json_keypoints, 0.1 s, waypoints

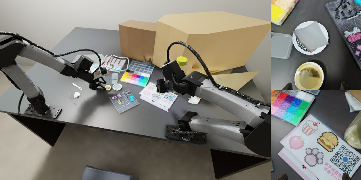R 187 -262 148, 65 25 -72, 30 -95 -6, 63. L 225 101 41, 21 -67 -72, -95 -32 2, 58. Camera -326 -203 672, 65 12 -75, 18 -98 0
{"right": {"points": [108.9, -291.5, 234.5, 174.4, -222.2, 150.7, 199.4, -301.2, 145.9]}, "left": {"points": [199.8, 181.3, 127.1, 187.8, 89.1, 41.9, 261.4, 113.6, 40.2]}}

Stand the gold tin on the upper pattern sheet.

{"right": {"points": [105.5, -328.3, 246.8, 156.2, -265.9, 148.6, 181.1, -344.7, 146.2]}, "left": {"points": [207.9, 164.0, 117.3, 199.1, 70.1, 33.4, 273.1, 96.8, 32.6]}}
